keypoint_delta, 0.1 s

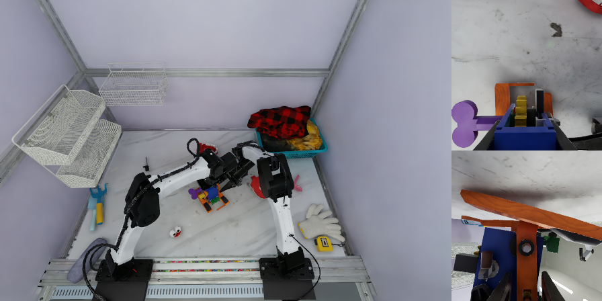R -24 797 415, -74 45 -49, 58 7 -81, 31. L -82 775 430, -25 92 30, 82 4 56, 47. Camera 883, 0 79 62, 100 -1 0

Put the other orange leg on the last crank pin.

R500500500497500504503500496 L500500500463498475537502525
